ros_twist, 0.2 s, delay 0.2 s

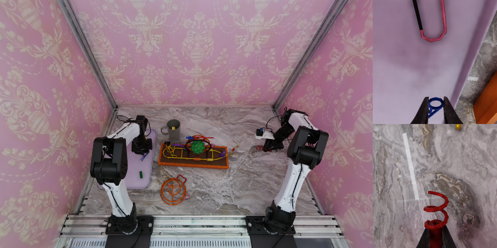R 365 -386 52, -18 40 -90, 94 -20 -28, 15. L 341 289 52, 1 0 -100, 15 -99 0, 20. Camera -120 58 882, 63 0 -78, 0 -100 0

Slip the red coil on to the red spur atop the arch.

right_twist: {linear: {x: 0.032, y: 0.047, z: 0.022}, angular: {x: -0.06, y: -0.11, z: 0.00}}
right_gripper: {position: 0.000}
left_twist: {linear: {x: 0.048, y: -0.017, z: 0.036}, angular: {x: 0.07, y: -0.34, z: 0.01}}
left_gripper: {position: 0.000}
